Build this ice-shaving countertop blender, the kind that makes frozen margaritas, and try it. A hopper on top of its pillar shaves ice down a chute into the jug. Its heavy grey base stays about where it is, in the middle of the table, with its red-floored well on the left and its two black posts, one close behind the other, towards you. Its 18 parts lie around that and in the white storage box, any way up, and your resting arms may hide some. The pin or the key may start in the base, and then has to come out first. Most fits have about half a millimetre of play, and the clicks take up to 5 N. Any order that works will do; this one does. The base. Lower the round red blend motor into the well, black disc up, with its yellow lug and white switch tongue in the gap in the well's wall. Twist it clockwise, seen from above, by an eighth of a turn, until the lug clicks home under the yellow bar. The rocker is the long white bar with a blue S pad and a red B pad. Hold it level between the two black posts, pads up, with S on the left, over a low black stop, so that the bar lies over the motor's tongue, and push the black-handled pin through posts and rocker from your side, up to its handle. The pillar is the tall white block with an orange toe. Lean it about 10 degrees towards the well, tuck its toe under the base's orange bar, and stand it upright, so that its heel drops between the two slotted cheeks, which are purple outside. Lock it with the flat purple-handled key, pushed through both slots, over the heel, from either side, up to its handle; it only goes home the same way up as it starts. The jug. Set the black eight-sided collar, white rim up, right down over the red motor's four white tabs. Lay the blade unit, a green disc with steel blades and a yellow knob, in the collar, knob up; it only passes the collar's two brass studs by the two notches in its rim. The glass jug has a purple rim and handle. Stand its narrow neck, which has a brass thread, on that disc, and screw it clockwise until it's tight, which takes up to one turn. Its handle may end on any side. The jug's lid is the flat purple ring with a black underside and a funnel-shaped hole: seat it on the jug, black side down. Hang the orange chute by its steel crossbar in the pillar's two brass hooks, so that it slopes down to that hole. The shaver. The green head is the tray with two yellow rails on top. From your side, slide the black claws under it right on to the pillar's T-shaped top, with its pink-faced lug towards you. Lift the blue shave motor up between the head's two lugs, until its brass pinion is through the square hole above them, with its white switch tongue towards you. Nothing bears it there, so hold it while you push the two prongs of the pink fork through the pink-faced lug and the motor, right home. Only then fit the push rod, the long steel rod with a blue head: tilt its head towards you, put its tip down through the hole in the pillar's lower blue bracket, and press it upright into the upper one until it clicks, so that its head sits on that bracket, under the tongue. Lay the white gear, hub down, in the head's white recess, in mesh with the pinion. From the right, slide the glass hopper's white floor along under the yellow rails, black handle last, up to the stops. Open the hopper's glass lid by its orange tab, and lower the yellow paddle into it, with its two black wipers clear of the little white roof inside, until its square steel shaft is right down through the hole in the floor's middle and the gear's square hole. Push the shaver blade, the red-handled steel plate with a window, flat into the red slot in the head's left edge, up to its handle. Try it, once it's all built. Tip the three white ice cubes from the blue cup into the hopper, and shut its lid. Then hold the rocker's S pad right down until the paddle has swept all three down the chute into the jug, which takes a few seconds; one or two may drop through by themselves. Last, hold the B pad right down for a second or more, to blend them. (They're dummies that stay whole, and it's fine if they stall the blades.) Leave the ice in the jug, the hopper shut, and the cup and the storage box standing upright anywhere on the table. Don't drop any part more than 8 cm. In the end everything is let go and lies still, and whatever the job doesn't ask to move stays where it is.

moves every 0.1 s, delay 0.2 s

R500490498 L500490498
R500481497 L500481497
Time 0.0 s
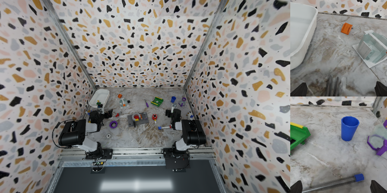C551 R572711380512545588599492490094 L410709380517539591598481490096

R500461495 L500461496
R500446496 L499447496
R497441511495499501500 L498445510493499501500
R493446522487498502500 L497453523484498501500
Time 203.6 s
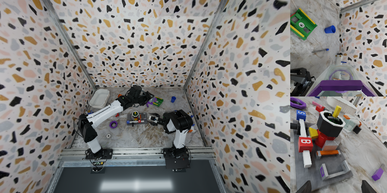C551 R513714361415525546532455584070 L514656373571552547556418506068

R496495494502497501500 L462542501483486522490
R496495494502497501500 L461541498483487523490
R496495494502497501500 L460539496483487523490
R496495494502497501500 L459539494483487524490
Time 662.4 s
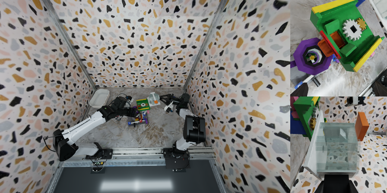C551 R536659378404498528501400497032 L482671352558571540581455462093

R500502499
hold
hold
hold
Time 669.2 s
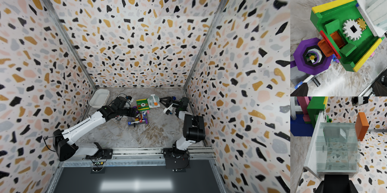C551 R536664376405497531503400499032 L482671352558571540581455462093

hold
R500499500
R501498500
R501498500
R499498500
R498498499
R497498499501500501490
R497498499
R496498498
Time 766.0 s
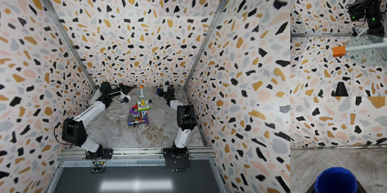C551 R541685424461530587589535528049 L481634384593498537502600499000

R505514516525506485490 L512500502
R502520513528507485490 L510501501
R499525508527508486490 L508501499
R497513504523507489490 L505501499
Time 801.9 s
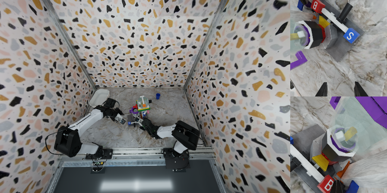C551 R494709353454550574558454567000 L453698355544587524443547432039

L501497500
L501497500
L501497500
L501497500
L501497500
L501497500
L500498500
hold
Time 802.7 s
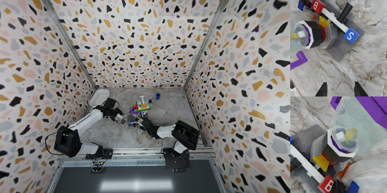C551 R494709353454549574558454567000 L453698356544587524443547432039

hold
hold
R501505501
R502509503
R502512503500501499500
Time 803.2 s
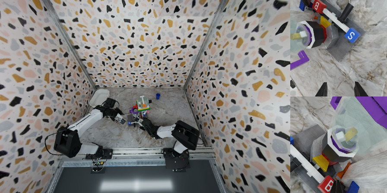C551 R494710353454549574558454567000 L453698356544586524443548433039

R502512501
R501510500
R501509500
R505514496499500498500
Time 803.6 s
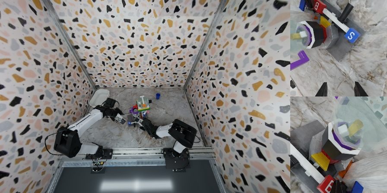C551 R494713354455551574558454567000 L453698356544586524443548433039

R508518493496500495500
R511522491495500493500
R510520492495500493500
R512523490494499492500
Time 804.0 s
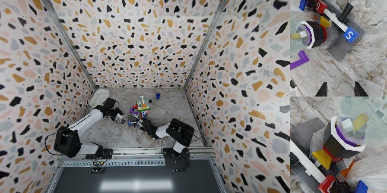C551 R494716354455550574558454567000 L453698356544586524443548433039

R512524489493499491500
R514526488493499490500
R515529488492499489500
R517531487491499488500
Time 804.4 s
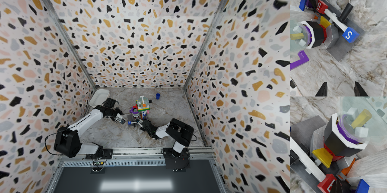C551 R495716353455551574558454567000 L453698356544586524443548433039

R518533486491499487500
R519536485490499486500
R519536484490499486500
R519536485490499486500
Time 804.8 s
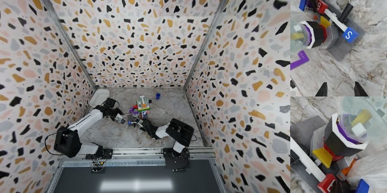C551 R495716353455551574558454567000 L453698356544586524443548433039

R519536485490499486500
R519536485490499487500
R519536485490499487500
R519536484490499487500
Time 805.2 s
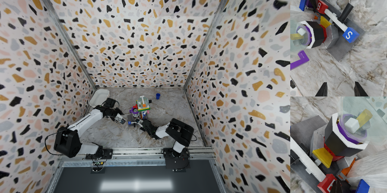C551 R495716353455551574558454567000 L453698356544586524443548433039

R519536485490499486500
R519536485490499486500
R519536485490499486500
R519536485490499486500
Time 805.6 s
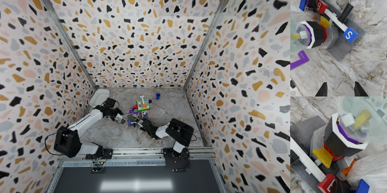C551 R495716353455551574558454567000 L453698356544586524443548433039

R519536485490499486500
R519536484490499486500
R519536484490499486500
R519536485490499486500
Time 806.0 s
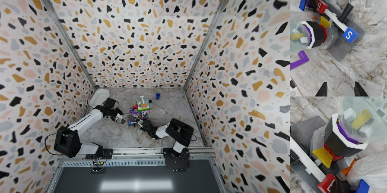C551 R495716353455551574558453567000 L453698356544586524443548433039

R519536485490500486500
R519536484490499486500
R519536485490499486500
R519536485490500486500
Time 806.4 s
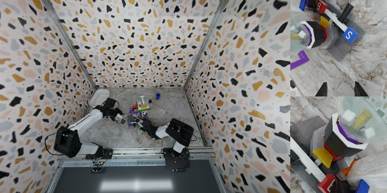C551 R495716353455551574558453567000 L453698356544586524443548433039

R519536485490500486500
R519536485490499486500
R519536485490499487500
R519536485490500486500
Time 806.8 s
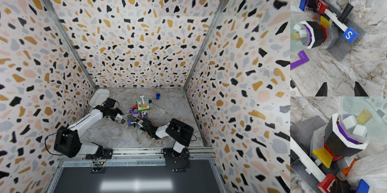C551 R495716353455551574558453567000 L453698356544586524443548433039

R519536485490500486500
R519536485489500486500
R519536485489500486500
R519535485490499487500
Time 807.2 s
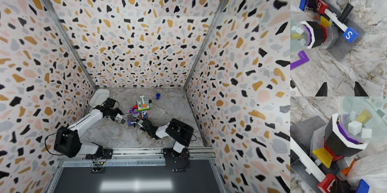C551 R495716353455551574558453567000 L453698356544586524443548433039

R514522489493500491500
R509511494496501494500
R504500498498501498500
R499489502501501501500
R501476498
R503462494
R508457485
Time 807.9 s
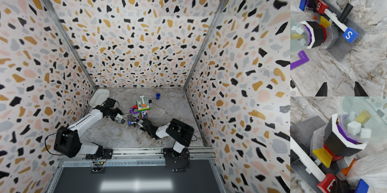C551 R495716353455550574558453567000 L453698356544586524443548433039

R513461479
R517472473498502498514
R521480471497503496513
R523485473497503495523
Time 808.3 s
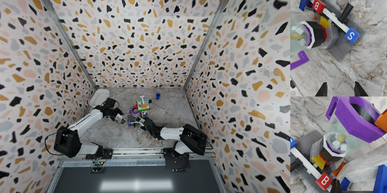C551 R496701349452546575559454566001 L453698356544586524443548433039

R523488476497504495514
R521491482497504495521
R518493485497504496514
R513495492498504497507
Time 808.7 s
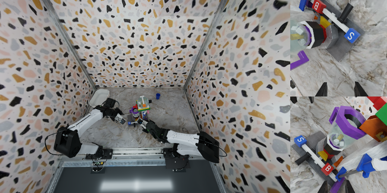C551 R500694341451546574558454567029 L453698355544586524443548433039

R508494496499503498500
R504494499500503499500
R502492500
R501491500501502502500
